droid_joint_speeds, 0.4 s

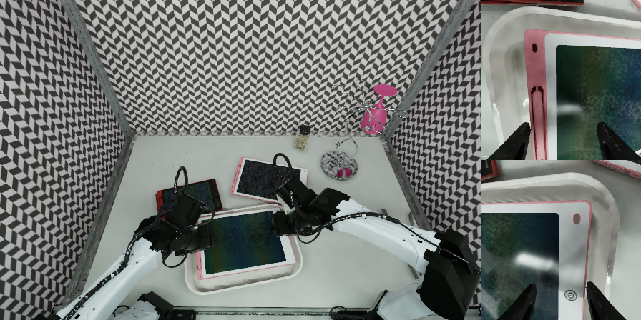R joints 45 89 68 -48 -4 36, 236 -47 116, 19 30 -93, 20 -94 -27, 50. L joints -29 58 47 -56 3 -43, 192 184 126, 30 -25 -92, 17 -94 31, 63. Camera -120 75 882, 63 0 -77, 1 -100 0

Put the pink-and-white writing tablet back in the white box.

[0.01, 0.00, -0.04, 0.03, 0.02, 0.00, 0.45, -0.01, -0.01, -0.04, 0.02, -0.01, -0.01, 0.32]
